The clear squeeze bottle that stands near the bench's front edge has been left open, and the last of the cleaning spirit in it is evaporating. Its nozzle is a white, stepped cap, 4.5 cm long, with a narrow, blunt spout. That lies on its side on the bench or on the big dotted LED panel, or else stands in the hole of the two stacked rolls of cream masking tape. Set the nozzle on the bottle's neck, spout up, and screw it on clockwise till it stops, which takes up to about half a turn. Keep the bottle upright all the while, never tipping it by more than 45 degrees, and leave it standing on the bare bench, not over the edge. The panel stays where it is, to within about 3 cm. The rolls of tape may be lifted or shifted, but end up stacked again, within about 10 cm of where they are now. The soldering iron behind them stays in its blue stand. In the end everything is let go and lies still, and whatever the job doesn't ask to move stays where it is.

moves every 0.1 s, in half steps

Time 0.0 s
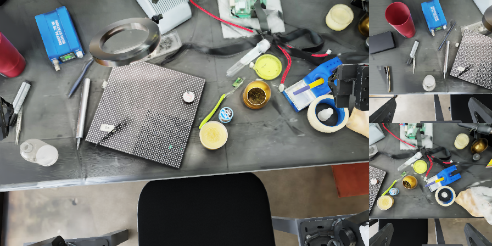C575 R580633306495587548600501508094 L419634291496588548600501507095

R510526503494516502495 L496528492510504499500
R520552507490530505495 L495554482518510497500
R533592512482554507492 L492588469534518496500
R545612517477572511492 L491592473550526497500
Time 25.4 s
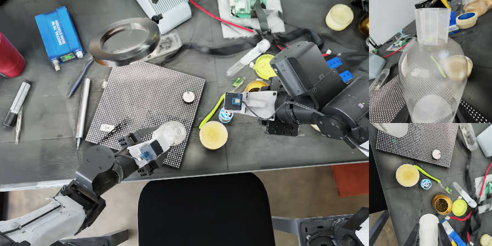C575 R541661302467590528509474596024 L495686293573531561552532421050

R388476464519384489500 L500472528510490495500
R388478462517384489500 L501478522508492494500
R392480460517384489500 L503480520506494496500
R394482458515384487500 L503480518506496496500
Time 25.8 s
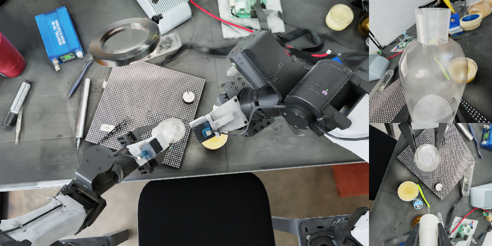C575 R520653299458589515450463579024 L494684295572529563555533423050

R414490459513398489500 L503484516506496496500
R434498460509414488500 L501492510
R470512466501444490500 L500500504
R489516473496466492500
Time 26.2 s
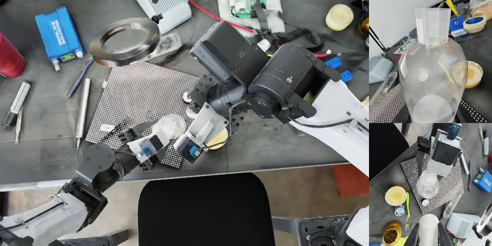C575 R509650296457590506424460551024 L495683297571526565556534425050

R501520480494482494500
R499518484494490496500
R495518488494492496500
R495516488494494498500
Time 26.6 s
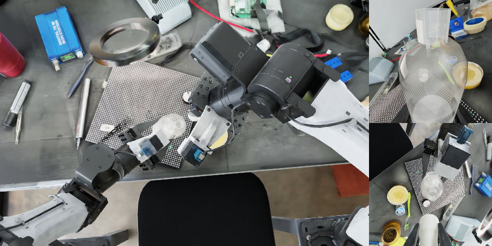C575 R510651294458591504421462548024 L495682297571526565557534425050

R495516490494496498500
R494512494
R498510496
R500508498
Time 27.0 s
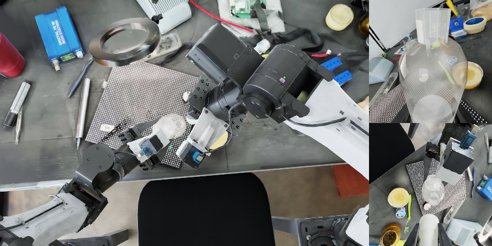C575 R509652294459591501420463547024 L495682297571526565556534425050

R500506498
R502504500
hold
hold
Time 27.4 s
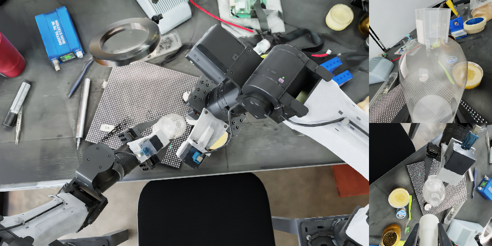C575 R509652293459591501420463547024 L495683297571526565556534425050

hold
R488500493
R477500485
R467504482498500498500
R463506488
R474504501
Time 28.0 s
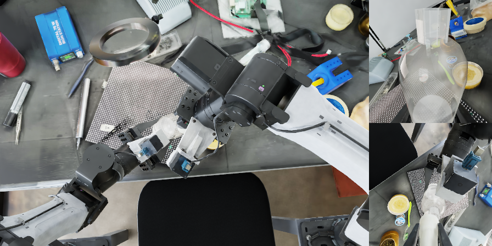C575 R505655289461592497418466546024 L495683297571526565556534425050

R486504507504506502500
R489502513506506504500
R489506515506506504500
R489508515506504502500
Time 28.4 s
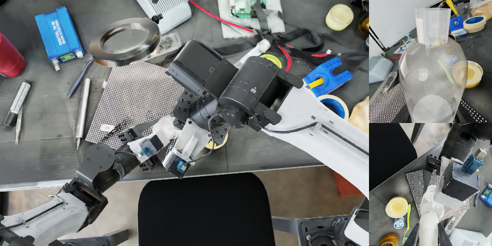C575 R503657290460592497418466546024 L495683297571527565556534425050

R491510514506504502500
R491514514504504500500 L500494500
R491518512 L500494500
R491510510 L500488502
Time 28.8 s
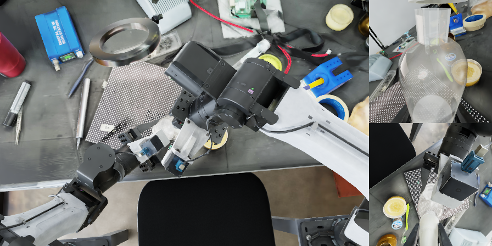C575 R503658291460592499418465546024 L495684297571528565556533424050

R489514509 L500488502
R488518507 L502488502
R488516505 L502488502
R490512503 L500490502
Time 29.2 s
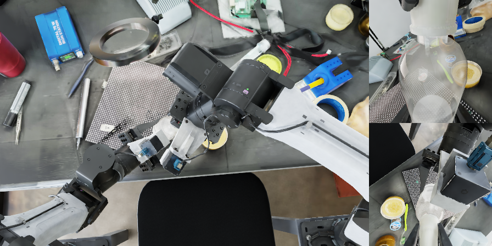C575 R502661292461592500418465546024 L495683297571527565556534424050

R494504502 L498496502
R494502502
R494502502
R494502502
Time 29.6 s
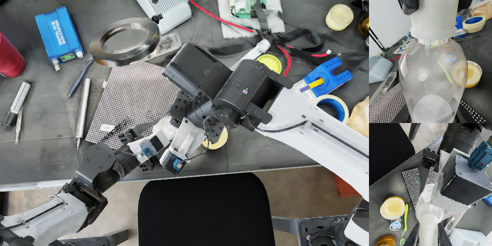C575 R502661292461592500418465546024 L495683297571527565556534424050

R496502502
R496502502
R496500502
R496500502 L502496502
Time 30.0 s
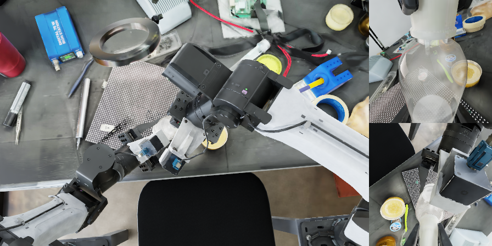C575 R502661292461592500419465547024 L495683297571527565556534424050

R496500502 L502496500
L502496500
L500496502
L500496502
L502496500
L502496500
L502496500
R498498500500500502519 L502496502
R498498500500500502519
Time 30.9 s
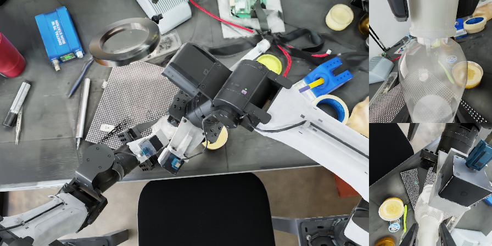C575 R501661292460592500419465547031 L495683297571526565557534425050

R502498498500500500511
R508496498 L498512498494500504500
R510494499510490493500 L498518498492500504500
R512494499523480489500 L498518498492500504500
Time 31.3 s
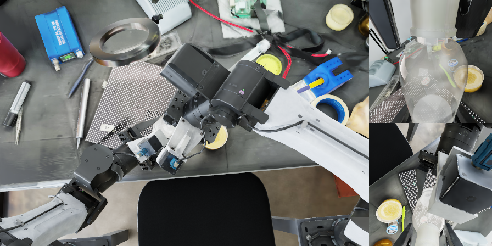C575 R500662292459591500419464545042 L495680297572523566557535426050

R512494503539466482500 L498518498492500504500
R516490507553454477500 L498518496494500504500
R519488513553456477500 L498514498494500504500
R521486517549460481500 L498510498
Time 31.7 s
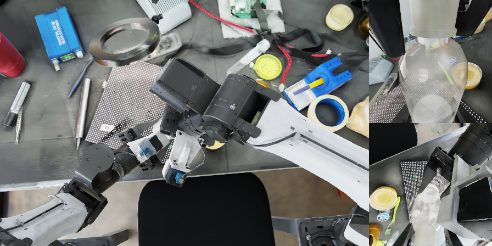C575 R500663291466593510409465522042 L495682297572526565556534424050

R517484511535472486500 L498504500
R516482507525482491500
R514476505516490497500 L500496502
R514476503512494499500 L502494502
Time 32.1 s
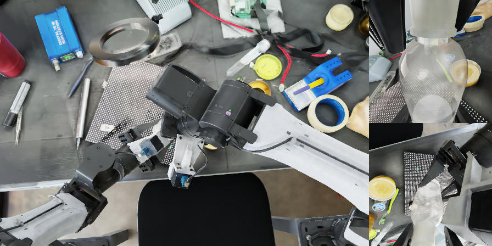C575 R500664293469594516406467511042 L495684296571528564556533424050

R514476501510496501500 L502494502
R514474501508496500500 L500492504
R512474501508498500500 L500494504
R512478503 L500494502
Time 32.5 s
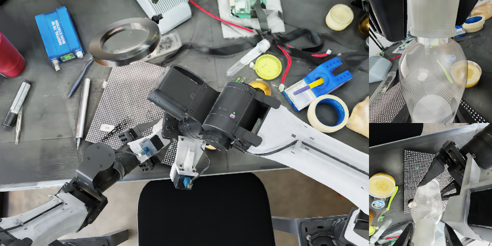C575 R501662292468593518406466508042 L495683297571528564556533424050

R510488503
R508494502
R506500502
R504502500
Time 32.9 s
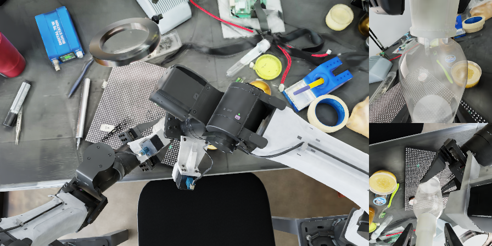C575 R502660292469593519406467508042 L495683297571527564556533424050

hold
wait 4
R502498502
R504496502
R504496502498500500495
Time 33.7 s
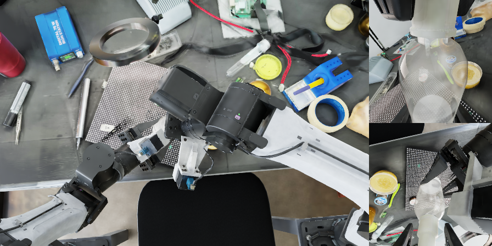C575 R502661292469593519406467508041 L495683297571527565556534424050

R504496502498500500495
R500496500500500502492
R500500500500500502492
R500500500498500502492
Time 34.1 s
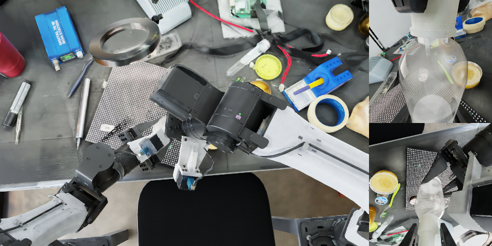C575 R502660292469593519406467508030 L495683297571527565556534424050

R500500500498500502492
R500500500498500502492
R500500500498500502492
R498500500500500502492
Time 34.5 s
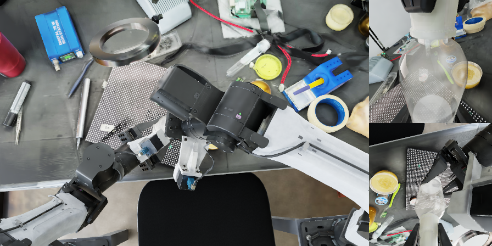C575 R502660292469593519406467508024 L495683297571527565556534424050

R498500500500500500495
R500500500500500500495
R496508500500500500506
R494514502
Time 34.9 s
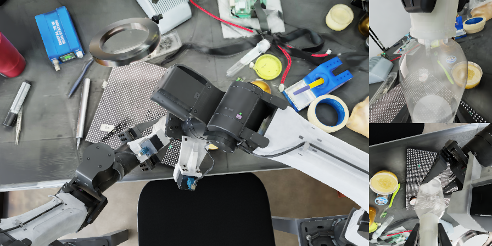C575 R502660292469593519406467508024 L495682297571527565556534424050

R494518504
R492522504
R490526503
R490526503
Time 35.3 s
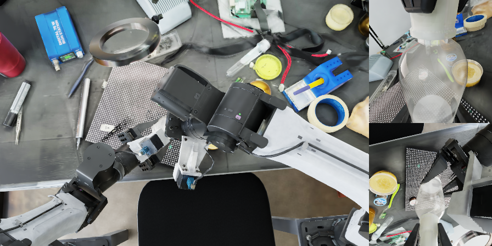C575 R502661293469593519406467508024 L494684297570529565556533424050

R490524503498504500500 L502494498
R490520503496510502500 L504492498
R492518502488532505500 L504490500504504496500
R492518502479552509500 L506490500504502496500
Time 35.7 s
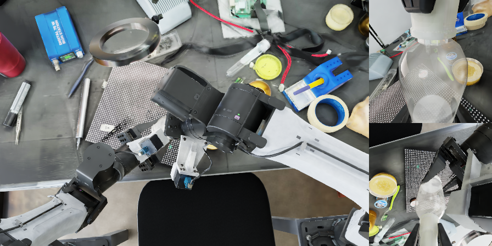C575 R502662293468593519407466512024 L494684297570529565557533424050

R492518502471580514500 L506490500504504496500
R492518502465598518500 L506490498504504496500
R492518502459614522500 L504490500504502496500
R494520502455622521500 L506492498
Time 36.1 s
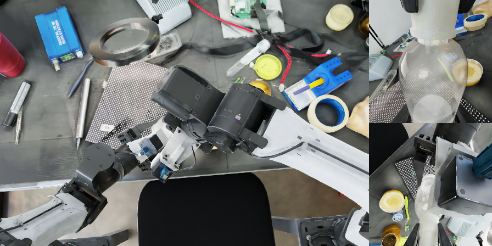C575 R502661293467593519428463558024 L494684297570528565556533425050

R494520502453626521500 L504492500
R494522502453628521500 L504494500
R494522502453630521500 L502494500
R496522504451630521500
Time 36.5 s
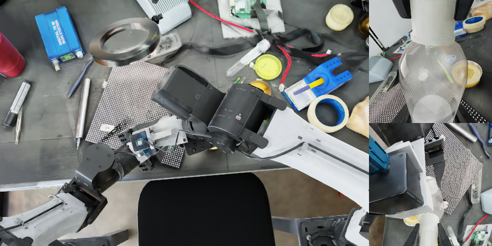C575 R501661292467592519471471591024 L495683297571527565556534424050

R496522502451632521500
R496522502451634521500
R496524502449636523500
R496524502449638523500 L498502504
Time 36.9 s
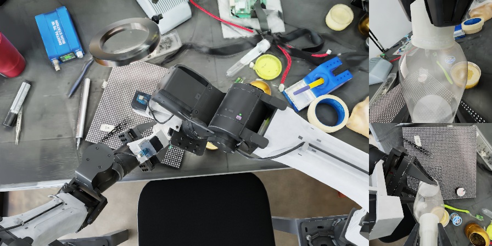C575 R501661292467592519541496591024 L495683296572526564555534424050

R496524502461600516500 L498502504
R496524502473564509500 L496502504
R496524502484536503500 L496504504
R494524500490522499500 L496502504
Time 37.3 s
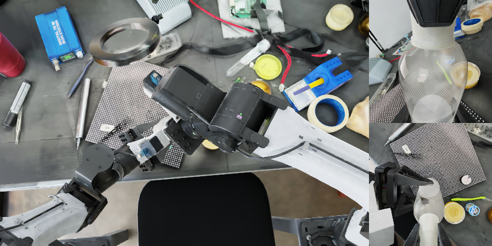C575 R501661293466592519565508575024 L495683296572526564555534424050

R494524500492516498500 L498502504
R494524502494512498500 L498502504
R496524502494510498500 L498502504
R496524502496506496500 L498502504
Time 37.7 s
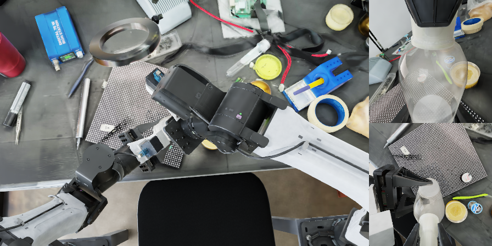C575 R501662293467592519570511571024 L495683296572527564555533424050

R496522502 L498502504
R496518502 L498498504
R498512504 L500492504
R500508502 L502490502
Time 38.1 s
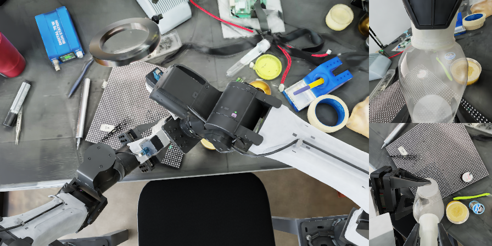C575 R501663293468593518571511569024 L494685296571529565556533424050

R502506500 L504488502
R502504500 L504486502504502496500
R502504498 L504486502504502496500
R502504498 L504486502504502496500
R502504498 L504486502504502496500
R502504498 L504486502504502496500
R502504498 L504486502504502496500
R502504498 L504488502504502496500
R502504498 L504488502504502496500
R502504498 L504488502504502496500
R502504498488534505500 L504488500504502496500
R502504498473572513500 L504488500504502498500
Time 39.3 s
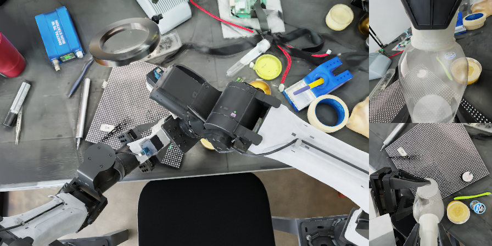C575 R501663293468593518573512568024 L494685296570529565556533424050

R502504498463604520500 L504488500
R500504498457622524500 L502488502
R500504498452632525500 L502488504506500498500
R500504498450636527500 L500488504506500498500
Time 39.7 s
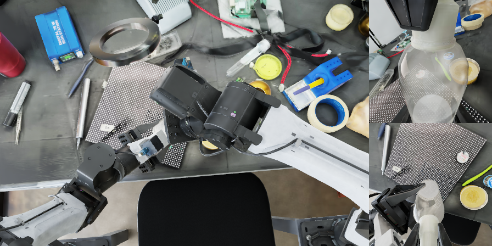C575 R501664293468593519594529514025 L495685296571529564555532423050

R500504498450640527500 L500488506506498498500
R498502498450640529500 L500488506506498498500
R498502498463602520500 L500490504
R498502498475568515500 L500492504
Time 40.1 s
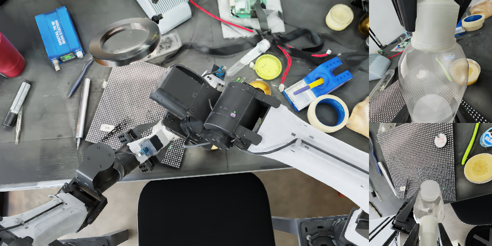C575 R501664294469593519584536459025 L495684296571529564556532423050

R498502498485538509500 L500492504
R498500498492520506500 L500492502
R498502498496512504500 L502492502
R498502496496506502500 L502492502
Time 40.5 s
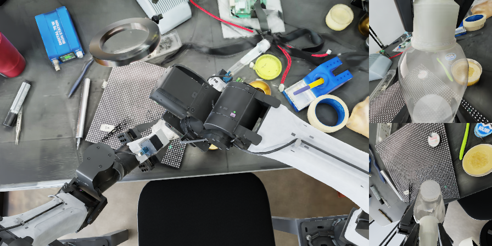C575 R501664294469593519575537445024 L494684297571529565556533424050

R498502496 L502494500
R498500496 L504494500
R498500496 L504492500
R498500496 L504494500
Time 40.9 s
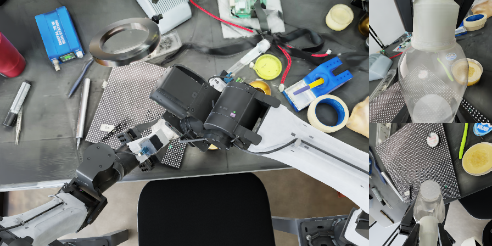C575 R501664294469593520574537443024 L494684297570528565556533424050

R498500496 L502494500
R498500496 L502494500
R498500496 L504494500
R500494494500496500517 L502494500
R502490492500496500517 L502494500
R506482492500494500510 L500504498
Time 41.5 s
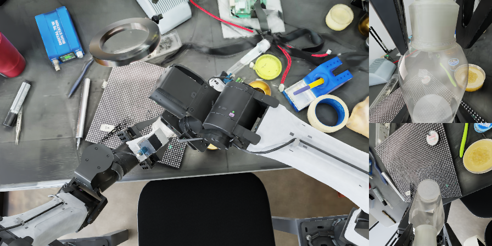C575 R500664294467593519572537441040 L495680298571523566557535426050

R511474491502492498500 L500516494494502504500
R523454485502490496500 L494528494490500507500
R531430482502490496500 L494528494490500507500
R539412478502490496505 L492530494490500507500
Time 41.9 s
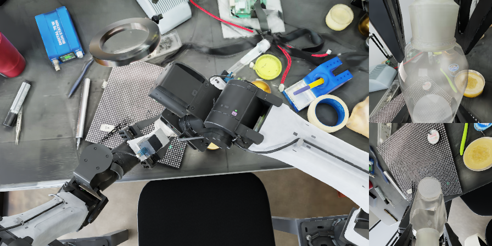C575 R501660293467593518572537440041 L496678298573519565557536426050

R543402476504490496505 L490540493485498509500
R545396477510490505505 L488544491483498511500
R547392477513492511500 L488544491483498511500
R550386475517492519500 L490540491485498509500
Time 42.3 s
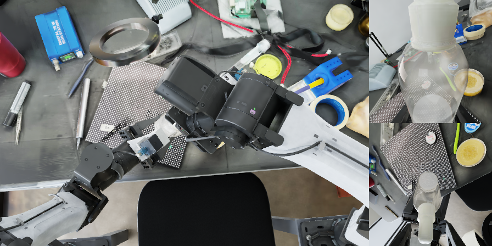C575 R504652291467593518571536440047 L496679298573522565556535425050

R548368475523492525500 L492532492488498507500
R548364475524490529500 L468522506489496509500
R545370479524490527500 L441514521487494513500
R535404484521492519500 L400506528485494515500
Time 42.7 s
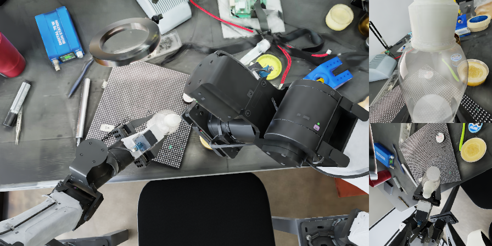C575 R509638288457587523566548443047 L489682300569529567558534426050

R525432489515492513500 L380504527481496515500
R518450493514492509500 L373510509477502511500
R518454493514492507500 L378518489472508506500
R518454493514492507500 L384526461470510496500
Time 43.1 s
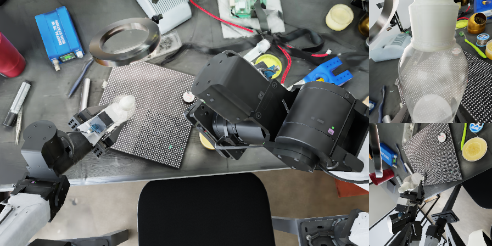C575 R510636288455586524565550443047 L463681305559538571564531430050

R516454493514492507500 L389526446471512486500
R516456495514492507500 L396524430478508473500
R514464497512494505500 L402518424484506463500
R508478498508496502500 L408518421497500454500
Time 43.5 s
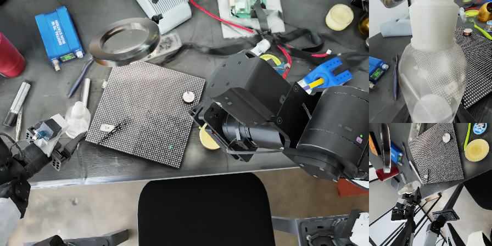C575 R512631287452583527565555448047 L439686298556540573573517434050

R502492502 L412520423507494448500
L414524429519486447500
L413524437531480450500
R498504502 L438524456534484464500
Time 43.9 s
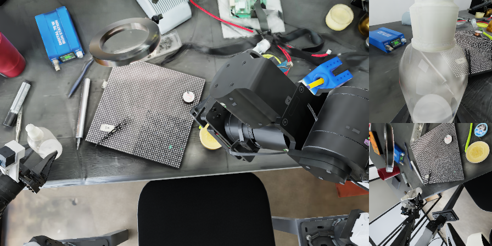C575 R512630287451583528566556449047 L420695287550527582585498448050

R498504502 L461520474533490476500
R498504502 L493506488529498488500
R498504502 L504496494521500489500
R498504502 L508490496517500491500
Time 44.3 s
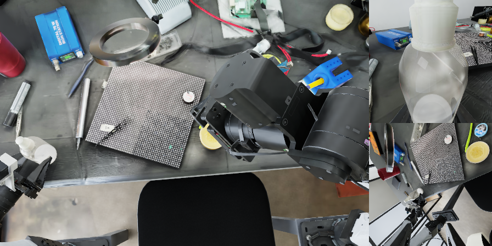C575 R512630287451583528566556449047 L416699285549519585586502450050

R498504502 L508494496513500489500
R498504502 L508500496509500484500
R498504502 L508504496507498484500
R498504502 L506502496503498486500
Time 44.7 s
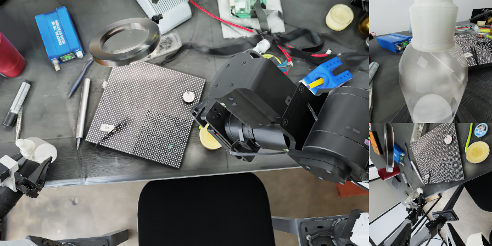C575 R512630287451583528566556449047 L417700285550515586586504449050

R498504502 L508502494501498486500
L508502494499498486500
L508502494497498484500
L510504493497498484500
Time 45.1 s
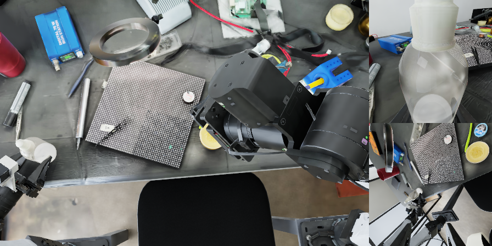C575 R512630287452583527566555449047 L416700286549514586586506450050

L510504493497500484500
L510502493497500486500
L508502494497500490500
L506502496496500494500
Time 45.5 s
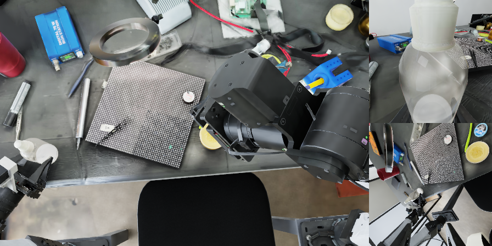C575 R512630287452583527566555449047 L417700285550511586587501450050

L504502498
L504502498
L504502498
hold
hold
